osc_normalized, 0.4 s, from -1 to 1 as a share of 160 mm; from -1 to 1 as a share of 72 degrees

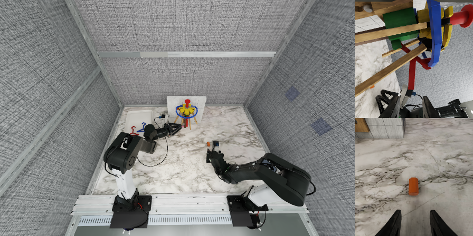R 293 -164 34, 86 -1 -51, 0 -100 1, 40. L 375 51 193, 32 -94 10, -24 2 97, 32. Camera -57 67 796, 64 0 -77, 0 -100 0

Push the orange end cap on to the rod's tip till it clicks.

[-0.001, -0.001, -0.002, 0.000, 0.000, 0.000, 0.14, 0.000, 0.000, 0.000, 0.000, 0.000, 0.000, 0.29]
